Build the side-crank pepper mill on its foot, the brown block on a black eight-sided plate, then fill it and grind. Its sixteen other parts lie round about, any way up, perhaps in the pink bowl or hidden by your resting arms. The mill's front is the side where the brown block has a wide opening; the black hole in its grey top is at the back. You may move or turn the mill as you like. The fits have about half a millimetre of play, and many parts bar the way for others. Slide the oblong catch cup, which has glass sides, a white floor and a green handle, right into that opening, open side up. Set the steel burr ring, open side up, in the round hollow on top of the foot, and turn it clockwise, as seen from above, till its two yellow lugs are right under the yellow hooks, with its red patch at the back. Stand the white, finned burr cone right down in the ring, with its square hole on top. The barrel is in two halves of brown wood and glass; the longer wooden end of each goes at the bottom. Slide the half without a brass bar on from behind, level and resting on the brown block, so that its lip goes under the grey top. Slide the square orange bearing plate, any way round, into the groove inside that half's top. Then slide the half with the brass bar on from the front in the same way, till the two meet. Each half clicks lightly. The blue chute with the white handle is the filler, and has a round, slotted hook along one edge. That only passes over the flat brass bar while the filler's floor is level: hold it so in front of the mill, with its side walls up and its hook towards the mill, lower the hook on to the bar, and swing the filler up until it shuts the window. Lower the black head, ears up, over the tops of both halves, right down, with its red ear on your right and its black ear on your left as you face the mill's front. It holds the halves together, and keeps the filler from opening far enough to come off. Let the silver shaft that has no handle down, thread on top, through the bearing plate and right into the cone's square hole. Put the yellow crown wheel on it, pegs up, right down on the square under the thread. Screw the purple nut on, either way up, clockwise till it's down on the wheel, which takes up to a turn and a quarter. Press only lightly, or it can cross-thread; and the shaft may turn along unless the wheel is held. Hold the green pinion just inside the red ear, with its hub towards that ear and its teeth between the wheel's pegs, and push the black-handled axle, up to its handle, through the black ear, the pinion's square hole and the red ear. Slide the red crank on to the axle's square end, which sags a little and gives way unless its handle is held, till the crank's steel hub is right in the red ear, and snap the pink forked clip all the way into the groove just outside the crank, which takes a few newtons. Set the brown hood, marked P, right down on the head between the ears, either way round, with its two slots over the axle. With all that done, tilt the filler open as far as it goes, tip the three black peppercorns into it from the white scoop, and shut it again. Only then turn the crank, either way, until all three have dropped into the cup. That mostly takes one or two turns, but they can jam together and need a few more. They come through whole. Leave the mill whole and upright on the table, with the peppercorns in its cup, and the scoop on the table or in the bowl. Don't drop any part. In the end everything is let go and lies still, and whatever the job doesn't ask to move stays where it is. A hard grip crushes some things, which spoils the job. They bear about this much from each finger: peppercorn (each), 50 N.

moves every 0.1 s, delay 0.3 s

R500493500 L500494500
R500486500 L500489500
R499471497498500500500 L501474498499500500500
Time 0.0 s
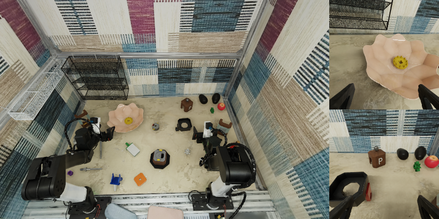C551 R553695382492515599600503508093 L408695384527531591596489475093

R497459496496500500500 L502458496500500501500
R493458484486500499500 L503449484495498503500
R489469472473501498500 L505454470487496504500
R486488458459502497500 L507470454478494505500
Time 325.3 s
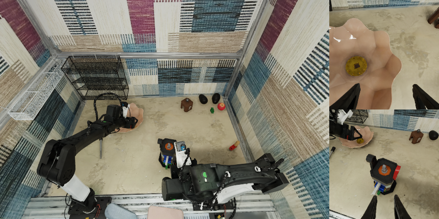C551 R509658319477552582597503525025 L444694396531570564595483472076

R499504497 L473532507487479510500
R498502498 L479530501490487507500
L484525500493491505500
L488516498495494504500
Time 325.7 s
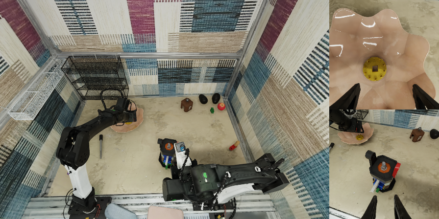C551 R510659319477555580596501527025 L437701405503582558600493504076

L491509499497496503500
L492507499498497502500
L492507499497497502500
L492508498497497502500
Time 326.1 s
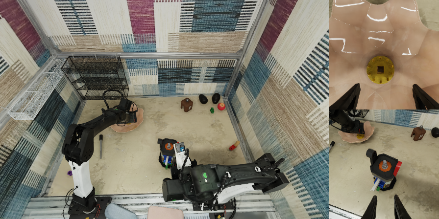C551 R509660318476556580596501528025 L435707405497585553599497510076

L493508498497497502500
L493508498498497502500
L494506498498498502500
L496503499
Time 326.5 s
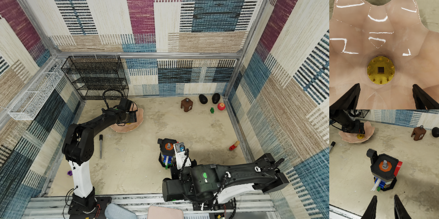C551 R509660318476556580596502528025 L435707405496585553599498511076

L498501499
hold
hold
hold
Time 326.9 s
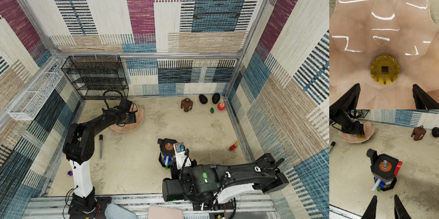C551 R509660318476556580596502528025 L433709404493586551599500513076

L500502502
L500505504
L499512508
L499517512
L499518514
L500517516
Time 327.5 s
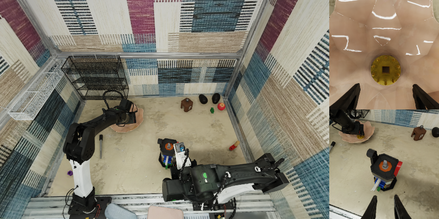C551 R509660318476556580596502528025 L433710405493586551599500513076

L502510514503501498500
L503504513503502498500
L504499510503502498500
L505497508503502498500
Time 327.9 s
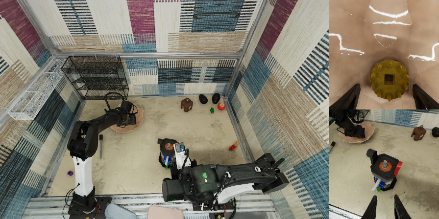C551 R509660318476556580596502528025 L432717407491587548599502515076

L505498505502503498500
L505499504502503498500
L505499503501503499500
L504499503501503499500
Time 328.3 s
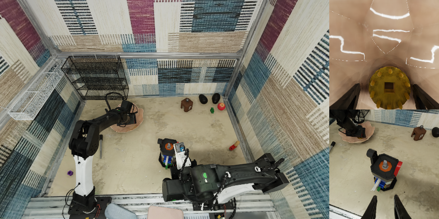C551 R509660318476556580596502528025 L431718409491586550599501516076

L504500502
L503500502
L502500501
hold
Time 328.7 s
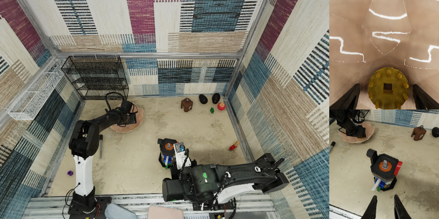C551 R509660318476556580596502528025 L432718409493586550599500514076

hold
hold
hold
L500500500500499500471
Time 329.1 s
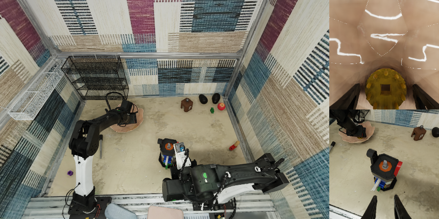C551 R509660318476556580596502528025 L433718410494586551599500513076

L500500500500499500471
L500498500500499500485
L500495500500499500491
L499485500500499500491
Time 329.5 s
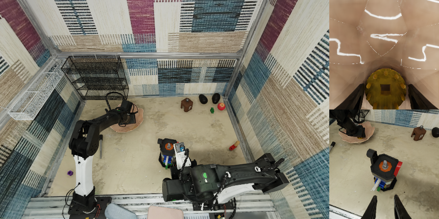C551 R509660318476556580596502528025 L433718410494586551599500513060

L499477499500499500491
L499474498
L499472497
L498477496
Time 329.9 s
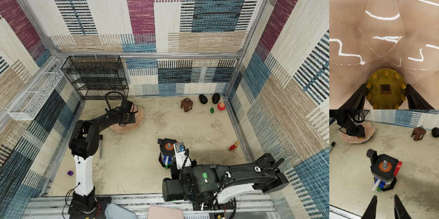C551 R509660318476556580596502528025 L433716410494586551599499513057

L498479496
L499482496
L499482497
L499481498
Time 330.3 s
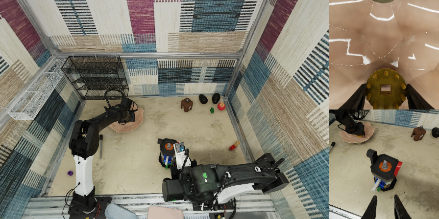C551 R509660318476556580596502528025 L433714411493586550599500513057

L499481499
L500482499
L500486500
L499494500
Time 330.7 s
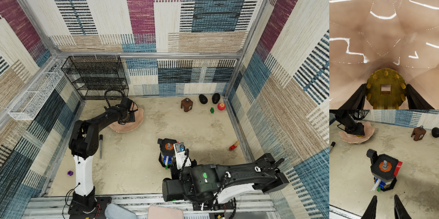C551 R509660318476556580596502528025 L433713410493587549599501513057

hold
L499503500
L500503500
L499502500
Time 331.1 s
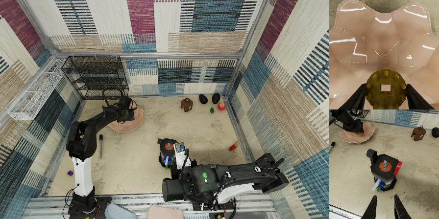C551 R509660318476556580596502528025 L433708410494586551599499513057

L499502500
L499502501
L500502500
L500502500
L500502500
L499502500
L504493499499504500490
L508485497499507500490
L514466493499514500490
L518450488499520500490
L522432479500526500490
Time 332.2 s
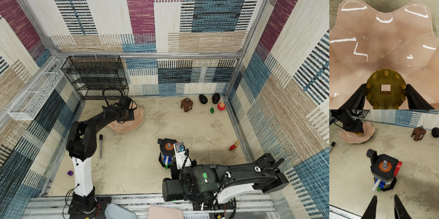C551 R509660318476556580596502528025 L432707410494586551599500513057

L525421473501530499490
L528425466500531500490
L529436462499532500490
L540456457496534501490
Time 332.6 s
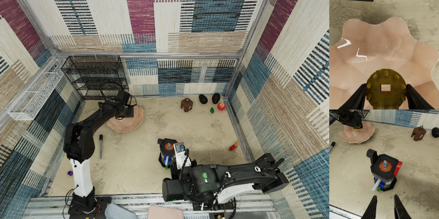C551 R509660318476556580596502528025 L435694408500586552600500499057

L550470454495536502490
L562480452495538502490
L568483450496539502490
L565484449497537501490
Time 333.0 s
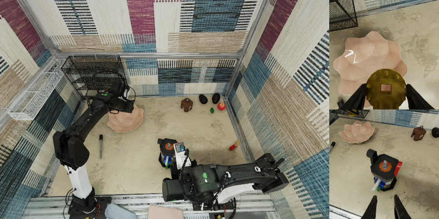C551 R509660318476556580596502528025 L443672401514584553596501473057

L560484450498536501490
L557486447498535500490
L556486444498536500490
L553487442498536500490
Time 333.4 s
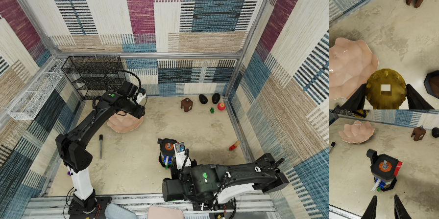C551 R509660318476556580596502528025 L466665386531586541578502438057

L550487441498536500490
L546489437498536500490
L544492434497537500490
L540502437496538501490
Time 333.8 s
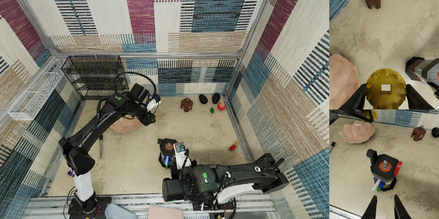C551 R509660318476556580596502528025 L481659373541585532557503418057

L536508441497538501490
L528520457497535502490
L522528470497533502490
L517534481496529502490
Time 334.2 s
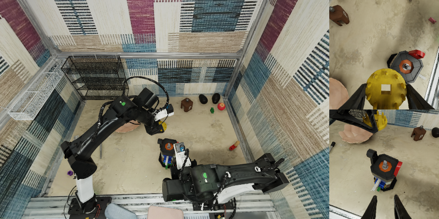C551 R509660318476556580596502528025 L494654355550585518527504404057

L514537486496527502490
L512536488496523501490
L511533490496519499490
L510527491497514498490
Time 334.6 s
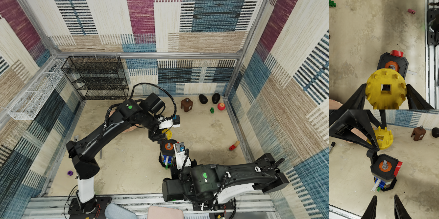C551 R509660318476556580596502528025 L500658347551586504500505400057

L510522493497510497490
L509513495498507496490
L508506495498506496490
L506505494497505496490
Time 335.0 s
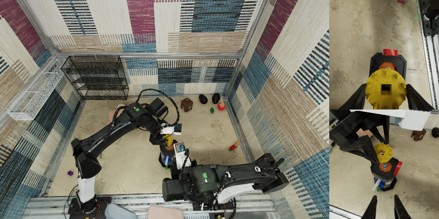C551 R509660318476556580596502528025 L501667345548588495486503401057

L505504493497505497490
L505504493497504497490
L505502493497504497490
L503502494497504498490
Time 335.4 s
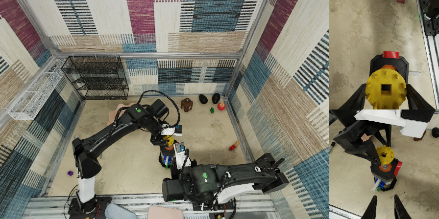C551 R509660318476556580596502528025 L503669345549587495484503401057

L502500496498503498490
L502500497
hold
hold
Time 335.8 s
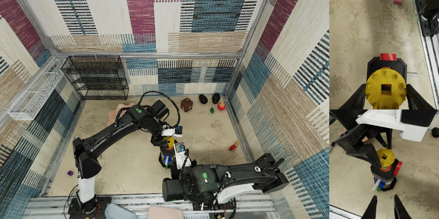C551 R509660318476556580596502528025 L503670344550586492481502402057

hold
hold
hold
hold
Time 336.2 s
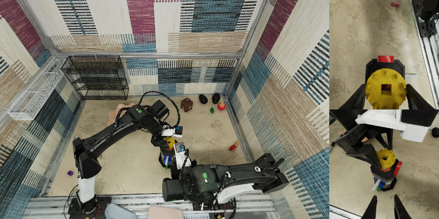C551 R509660318476556580596502528025 L504669343551585490480501402057

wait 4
L499506501
L500511502
L500509502
L501501502
L500498502
L499498501
L499497501
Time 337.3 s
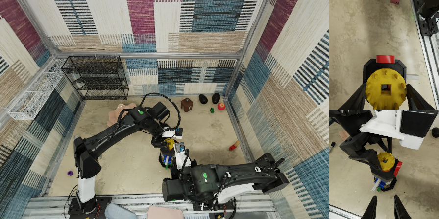C551 R509660318476556580596502528025 L504673343550586489480500402057

L499497501
L499498501
L499498501
L499498500
L499498500
L499498500
L499498501
L500498500
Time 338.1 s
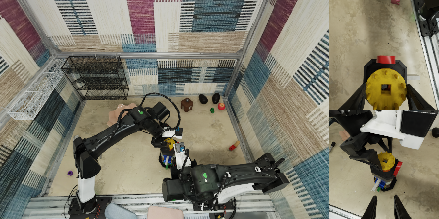C551 R509660318476556580596502528025 L504673343551586490480500402057

L499498501501500499490
L499497501
L499498501
L500497501
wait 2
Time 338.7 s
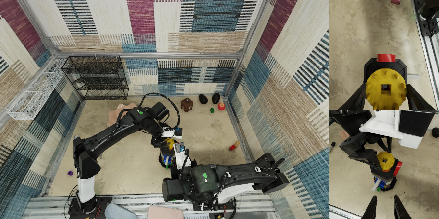C551 R509660318476556580596502528025 L504672344551585490480501402057

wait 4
L501497500500500498490
L501495500
L501497500
L501501499
L501503499
L500503499
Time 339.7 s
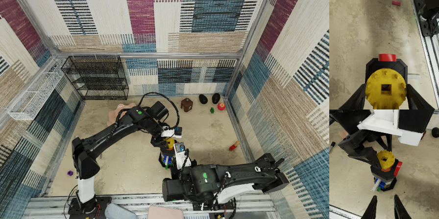C551 R509660318476556580596502528025 L504671344552585491480502402057

L500502499
hold
hold
L501501498
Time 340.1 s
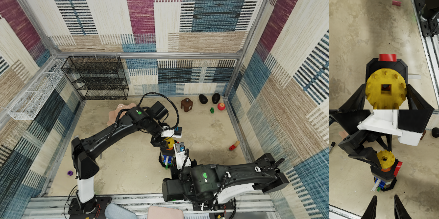C551 R509660318476556580596502528025 L504672344552585491480502402057

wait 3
L501502499
L501504499
L501506499499501500490
L501507499
L501509499
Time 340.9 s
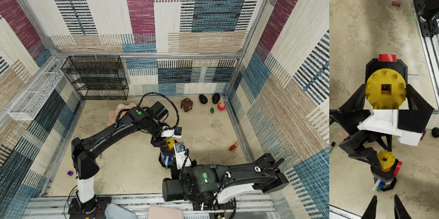C551 R509660318476555580596502528025 L504672344553585491480502402057

L501512500
L501512501
L501512502
L501511502
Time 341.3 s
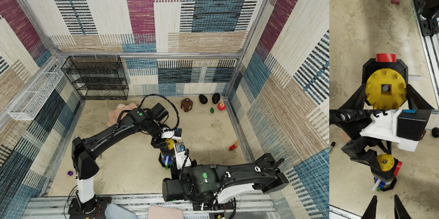C551 R509660318476555580596502528025 L504675343552585489479500402057

L500511501
L500507501
L500503501
L500502501
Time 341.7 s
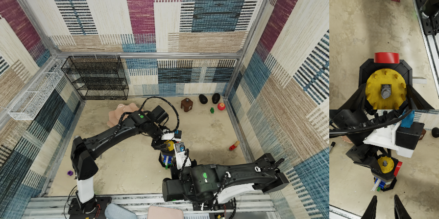C551 R509660318476555580596502528025 L504679344552584489479500402057

L500503501
L500503501
L500503501
L500503501
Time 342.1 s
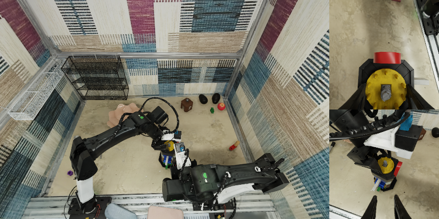C551 R509660318476555580596502528025 L504680344553584490479501402057

L500502501
L500502501
L500502501
L500502501
L500502501
L500502501
L500501500
L500500500
hold
hold
L500500500500500500514
L500500500500500500508
L500500500500500500505
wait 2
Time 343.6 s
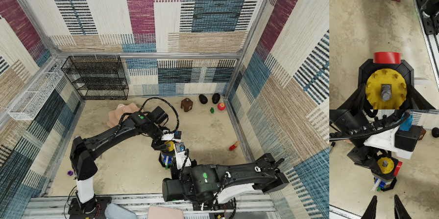C551 R509660318476555580596502528025 L504680344553584490479501402062

hold
L499498500
L498496500
L495492501
L492487501
L488480502
L486476501
L486476499
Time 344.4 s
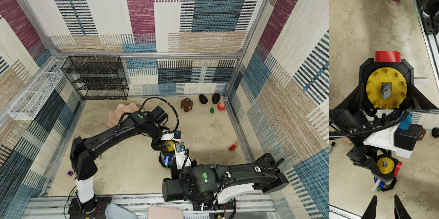C551 R509660318476555580596502528025 L504679344553584490479501402065

L488479497
L492485494
L495487494
L497489494
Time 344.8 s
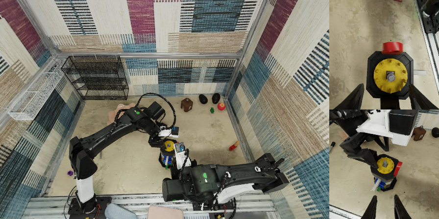C551 R509660318476555580596502528025 L500674346552585491480501402065

L498489495
L499489496500501497500
L499488496500501497500
L499489496500501497500
